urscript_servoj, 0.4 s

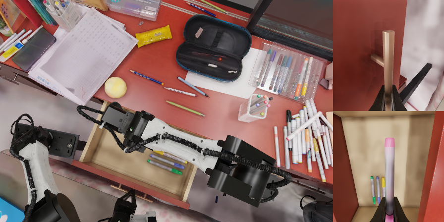R joints 77 107 72 -47 -2 -3, 80 26 199, 0 13 -99, 98 -18 -2, 11. L joints -130 145 86 -58 -37 -40, -125 21 68, 70 -10 -71, -70 11 -71, 9. Camera 28 -74 1027, 17 3 -99, 20 -98 0
servoj([1.3379, 1.8758, 1.2541, -0.8184, -0.0275, -0.0538]) # right
rq_move(225) # right
servoj([-2.2620, 2.5308, 1.4968, -1.0172, -0.6464, -0.6997]) # left
rq_move(230) # left

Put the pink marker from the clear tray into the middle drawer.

servoj([1.3868, 2.0292, 1.2274, -0.5805, -0.0048, -0.0233]) # right
rq_move(255) # right
rq_move(255) # left
